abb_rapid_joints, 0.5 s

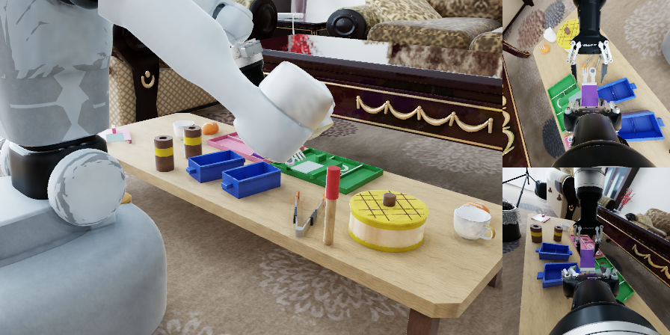R joints -36 34 -11 100 23 -10 -25, 524 -155 339, 58 62 -54, 82 -48 33, 76. L joints 134 79 -79 -75 -46 10 34, 554 -104 337, 15 -35 -92, -82 48 -32, 52. Camera -434 -880 733, 70 61 -37, 66 -75 1
T_ROB_R: MoveAbsJ [-36.5,34.4,-10.6,99.6,23.1,-10.0,-25.4], vmax, fine, tool0;
T_ROB_R: g_MoveTo 76.2;
T_ROB_L: MoveAbsJ [134.3,79.4,-78.6,-75.0,-46.4,9.6,34.1], vmax, fine, tool0;
T_ROB_L: g_MoveTo 51.6;

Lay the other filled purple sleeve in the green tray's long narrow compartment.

T_ROB_R: MoveAbsJ [-33.8,39.2,-12.7,95.3,20.9,-9.9,-25.9], vmax, fine, tool0;
T_ROB_R: g_MoveTo 36.0;
T_ROB_L: g_MoveTo 10.9;
